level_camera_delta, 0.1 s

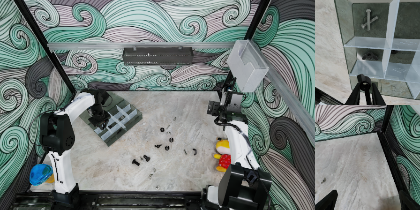R 320 621 506, 16 64 76, 98 0 -21, 92. L -325 769 479, -4 99 -14, 67 13 73, 17. Camera 866, -1 76 64, 100 1 0

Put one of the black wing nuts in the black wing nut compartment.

R500500500 L495498496497507495483
